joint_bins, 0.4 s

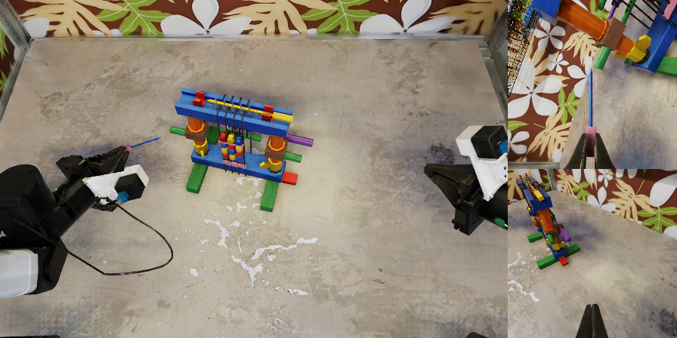R joints -23 54 32 -21 -56 -38, 277 -265 185, 69 60 -41, 66 -75 0, 0. L joints 2 83 14 54 27 71, 347 236 121, 86 -45 -24, -40 -31 -86, 7. Camera -6 -5 720, 48 1 -88, 1 -100 -1

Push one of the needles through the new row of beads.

128 128 128 128 128 128 0 115 131 143 108 142 164 0
